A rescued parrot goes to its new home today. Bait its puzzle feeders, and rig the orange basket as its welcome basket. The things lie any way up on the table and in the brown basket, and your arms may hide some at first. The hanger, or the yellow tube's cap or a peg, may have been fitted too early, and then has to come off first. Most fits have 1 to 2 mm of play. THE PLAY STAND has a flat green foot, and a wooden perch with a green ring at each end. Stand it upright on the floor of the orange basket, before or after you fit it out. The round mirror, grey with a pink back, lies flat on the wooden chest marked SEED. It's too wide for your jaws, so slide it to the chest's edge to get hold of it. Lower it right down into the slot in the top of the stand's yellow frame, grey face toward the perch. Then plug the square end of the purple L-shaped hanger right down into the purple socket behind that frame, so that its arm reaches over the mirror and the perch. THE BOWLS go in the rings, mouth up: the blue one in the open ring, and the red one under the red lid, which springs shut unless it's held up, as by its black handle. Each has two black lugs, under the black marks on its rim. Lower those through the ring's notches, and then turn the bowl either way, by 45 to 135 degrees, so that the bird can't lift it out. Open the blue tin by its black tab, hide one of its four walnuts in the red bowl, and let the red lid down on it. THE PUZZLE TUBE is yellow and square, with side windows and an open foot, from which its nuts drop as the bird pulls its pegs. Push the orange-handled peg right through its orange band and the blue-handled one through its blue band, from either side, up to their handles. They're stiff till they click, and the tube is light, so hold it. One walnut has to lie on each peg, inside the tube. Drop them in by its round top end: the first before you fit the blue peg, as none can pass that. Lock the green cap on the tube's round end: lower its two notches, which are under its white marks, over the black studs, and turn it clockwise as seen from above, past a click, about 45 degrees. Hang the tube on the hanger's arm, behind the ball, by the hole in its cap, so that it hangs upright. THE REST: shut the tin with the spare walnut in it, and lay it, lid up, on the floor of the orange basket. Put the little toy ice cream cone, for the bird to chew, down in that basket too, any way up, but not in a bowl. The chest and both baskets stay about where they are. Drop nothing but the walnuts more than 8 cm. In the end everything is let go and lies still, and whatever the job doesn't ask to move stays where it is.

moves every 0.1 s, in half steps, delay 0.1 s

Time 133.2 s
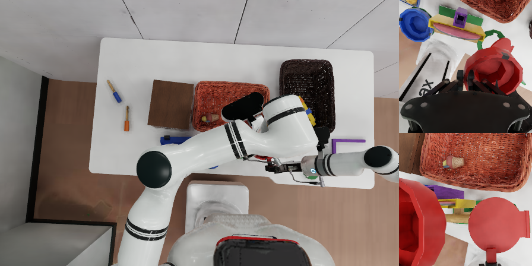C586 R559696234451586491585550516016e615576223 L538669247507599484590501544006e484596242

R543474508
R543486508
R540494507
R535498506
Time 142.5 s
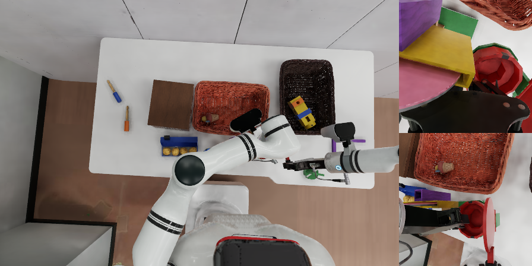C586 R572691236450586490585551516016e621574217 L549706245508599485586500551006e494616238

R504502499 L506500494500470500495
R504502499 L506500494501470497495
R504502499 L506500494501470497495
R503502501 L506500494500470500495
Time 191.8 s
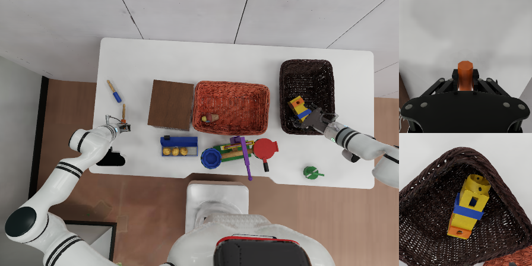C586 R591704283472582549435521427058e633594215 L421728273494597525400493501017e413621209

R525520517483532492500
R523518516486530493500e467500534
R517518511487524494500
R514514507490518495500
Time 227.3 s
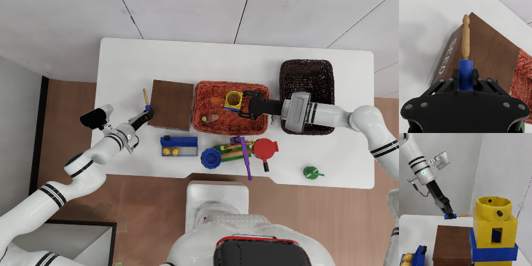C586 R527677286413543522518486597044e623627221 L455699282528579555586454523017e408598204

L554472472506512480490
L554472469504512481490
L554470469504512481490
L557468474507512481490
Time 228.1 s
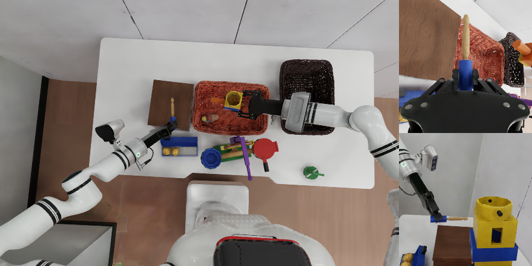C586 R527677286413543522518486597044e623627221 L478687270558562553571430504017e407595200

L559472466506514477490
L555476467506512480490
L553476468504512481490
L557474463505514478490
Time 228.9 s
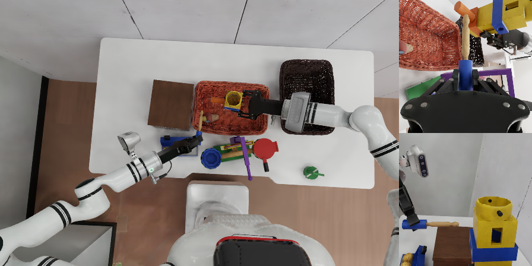C586 R527677286413543522518486597044e623627221 L500677258581539544549414487017e406603199

L530488483502506489490
L525492491502504492490
L524492494501502494490
L521494496
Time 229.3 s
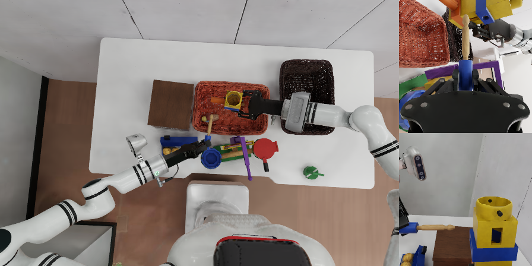C586 R527677286413543522518486597044e623627221 L506674255585532541542411483017e407607200

L517496496501502497490
L515498497
L516496499501502497490
L516494499
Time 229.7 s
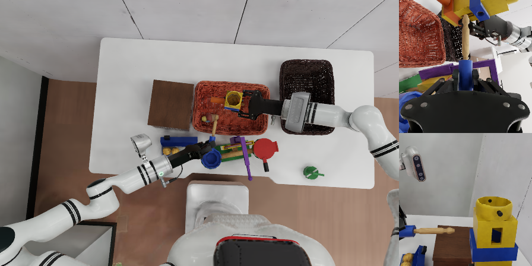C586 R527677286413543522518486597044e623627221 L509673254586531541541411482017e407609200

L514494500501502497490
L509496499
L504498499e498510494
Le497508492
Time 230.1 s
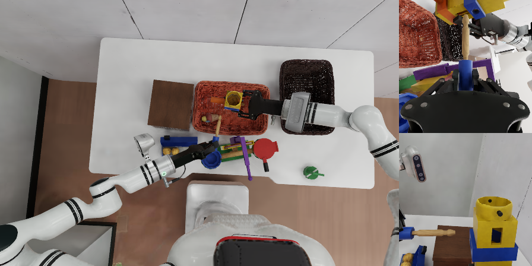C586 R527677286413543522518486597044e623627221 L512672254587530540539410481017e407610201

hold
hold
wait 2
L512500500
L525498498
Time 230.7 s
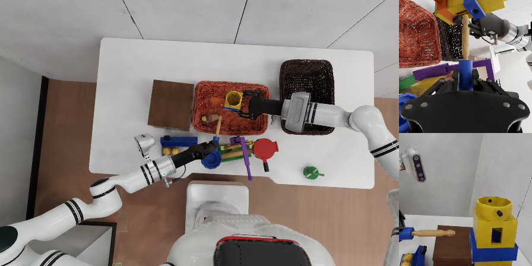C586 R527677286413543522518486597044e623627221 L512672254587530540539410481017e407611200

L538494499502500499490
L541494504
L528494510
L514496515
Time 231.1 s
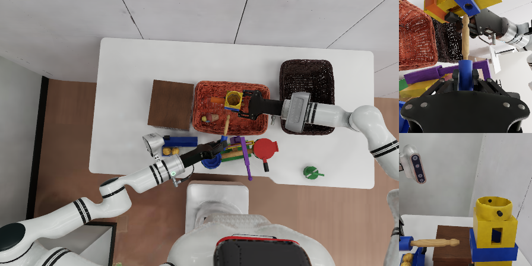C586 R527677286413543522518486597044e623627221 L518672255587529540540410480017e408616200

L506496517
L505496518
L505496518
L502496518
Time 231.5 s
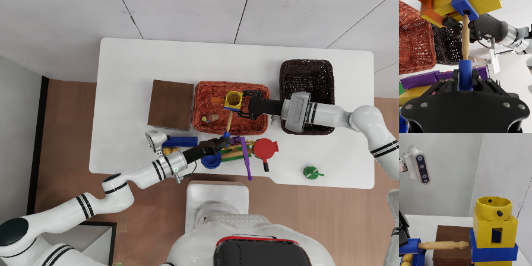C586 R527677286413543522518486597044e623627221 L520671258587529540539410481017e409617203

L503496519
L504496521
L504496528
L505496530
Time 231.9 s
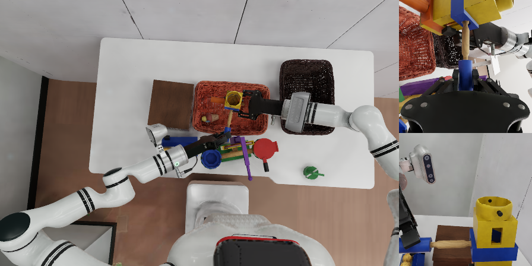C586 R527677286413543522518486597044e623627221 L520670262587529540539410481017e410616206

L506496532
L507496533
L506496532
L504496528
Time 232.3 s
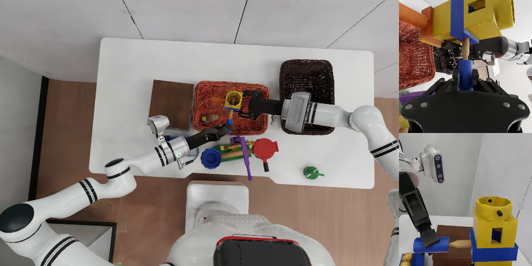C586 R527677286413543522518486597044e623627221 L521670268587529540539410481017e412615211

L503496519
L503498515
L503498515e503504505
L502498511
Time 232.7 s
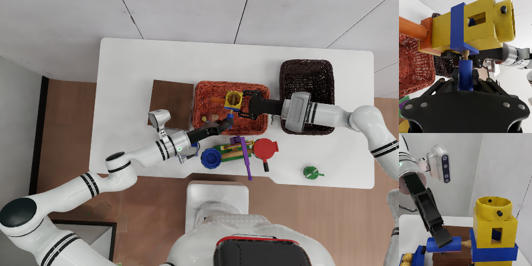C586 R527677286413543522518486597044e623627221 L522669271587529540539410480017e414614214

L500500512
L502498513
L502498518
L502498518
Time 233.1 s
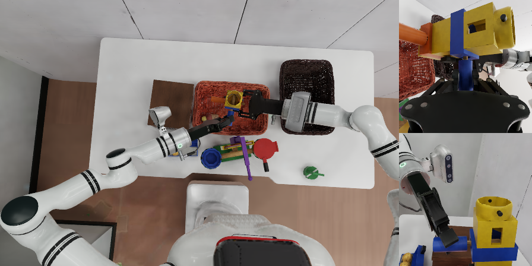C586 R527677287413543523518486597044e623627221 L522669273587529540539410480017e414614214

L500498512
L500498507
L499498506
L499498506
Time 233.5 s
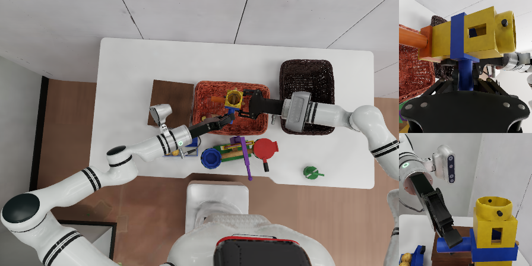C586 R527677287413543523518486597044e623627221 L523669274587529540539410480017e415614216

L499498506
L499498506
L499500506
L499500506
L499498506
L499498506
L499498506
L499498506
L499498506
L499498506500498500528
R498500497 L498498504500498500528
L499500503502500499523
R505502511 L499504498500500500505
R504502509
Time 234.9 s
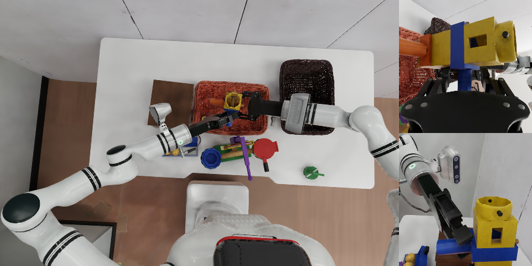C586 R527677285412543521517486598044e623627221 L523668275587529540539410480043e415614216

R502500506
hold
L490496495
L479492490
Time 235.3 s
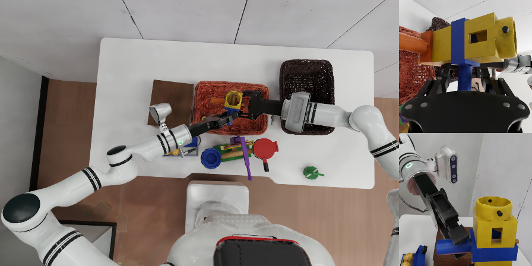C586 R527677286413543522518486597044e622627221 L522669275587529540539410480043e415613215

L459490481
L445490474498500504500
L443504478490494511500
L447516482487490516500
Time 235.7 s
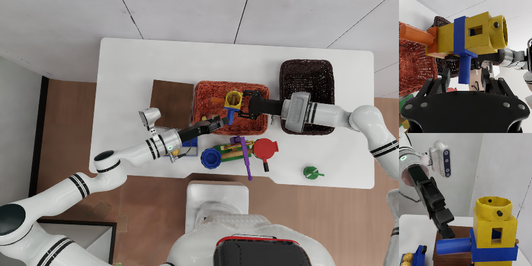C586 R527677286413543522518486597044e622627221 L515667271586531540540410482043e412607211

L456534483481488522500
L460546486479486526500
L465546487479486526500
L467546486476486525500
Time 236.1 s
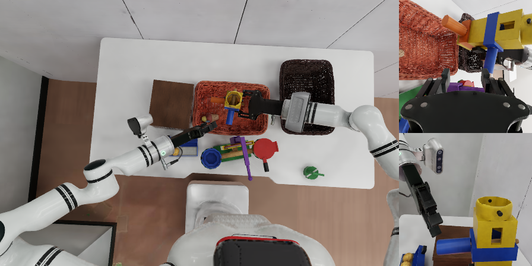C586 R527677286413543522518486597044e622627221 L507673268578547542553415496043e410599208

L466548484477486527500
L465548482477486527500
L465550480476486525500
L465550480479488526500
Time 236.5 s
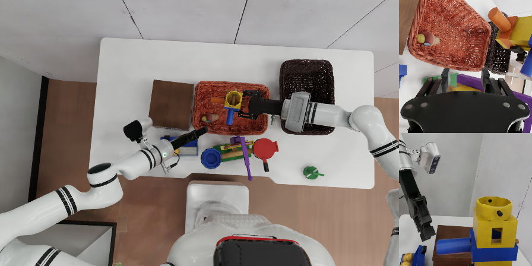C586 R527677286413543522518486597044e622627221 L500683264563567540566427517043e412594210

L467548479479488526500
L468550476476486525500e533480543
L466550474476488525500e539482549
L470548479479490526500
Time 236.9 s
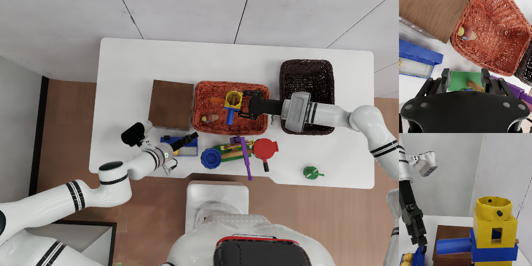C586 R527677286413543522518486597044e622627221 L490696259543585531576448538043e417591217

L469550478478488524500
L468552473476488525500
L468552473477488527500
L470550472478488524500
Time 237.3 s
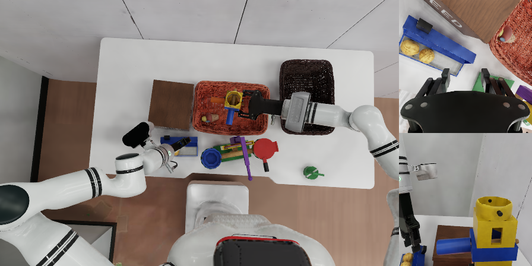C586 R527677286413543522518486597044e622627221 L483705254526594520579467551043e423591225

L484530482485494514500
L486528485487494513500
L483532485488492515500
L481532482487492516500
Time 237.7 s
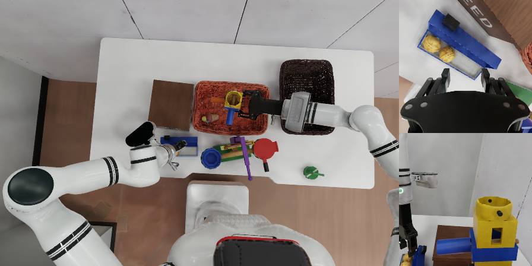C586 R527677286413543522518486597044e622627221 L478714250511599509578486561043e431595232

L491520489492496510500
L496518493494498506500
L494518494496498505500
L494518494496498505500
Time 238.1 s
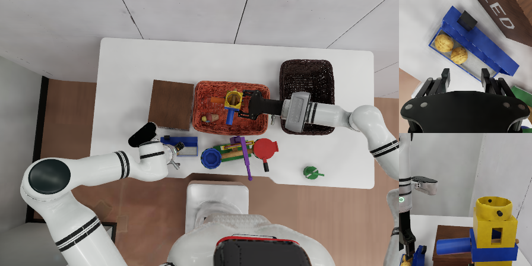C586 R527677286413543522518486597044e622627221 L475718247504600503577495564043e434598235

L495516496
L495516496498500504500
L495516496496498505500e514508507
L497514495495498503500
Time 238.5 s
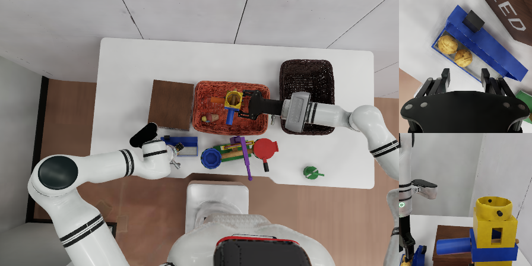C586 R527677286413543522518486597044e622627221 L474722246501600501576498565043e436601236

L499510498
L499506498
hold
hold
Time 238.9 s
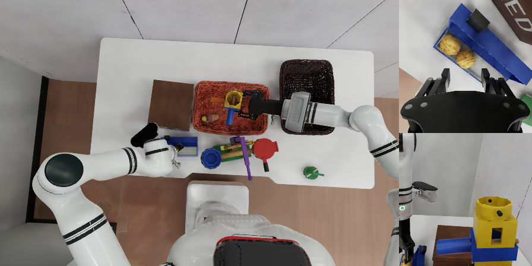C586 R527677286413543522518486597044e622627221 L474723246501600500576500565043e437602237

hold
L500520500
L500536500
L499538498499500503500
L501532497
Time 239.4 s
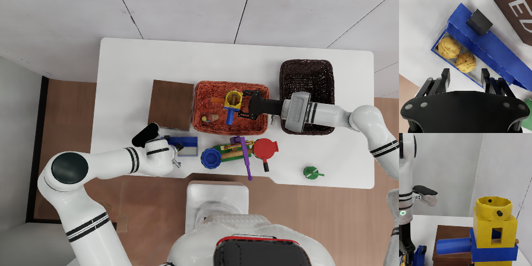C586 R527677286413543522518486597044e622627221 L474727246500600500576500565043e438604237

L502526499
L499520498
L500512500
L500512500
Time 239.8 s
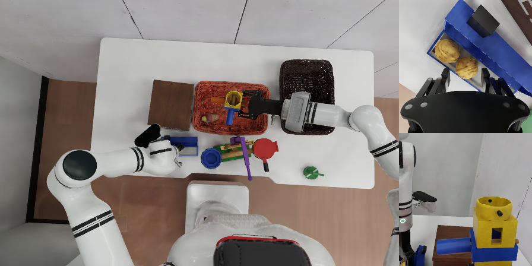C586 R527677286413543522518486597044e622627221 L474732246499600500576501565043e440609238

L500514500
L499516498
L500516500
L500510500
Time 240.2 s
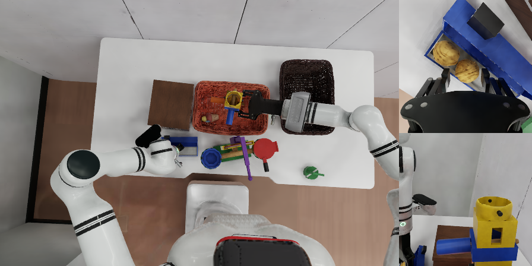C586 R527677286413543522518486597044e622627221 L474735246499600500576501565043e440611238

L500504500
hold
hold
hold
L500500500500500500460
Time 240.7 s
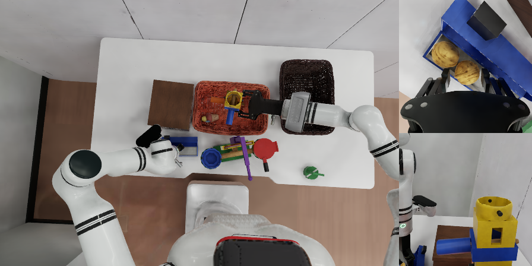C586 R527677286413543522518486597044e622627221 L474736246499600500576501565043e440612238

L500500500500500500460
L500500500500500500469
L500500500500500500473
L500500500500500500473
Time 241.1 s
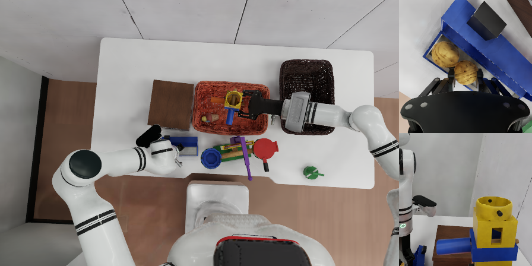C586 R527677286413543522518486597044e622627221 L474736246499600500576501565028e440612238

L500500500500500500473
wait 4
L500490500
L500480500
L502452503
L506432506502502499490
L516414513506512498490
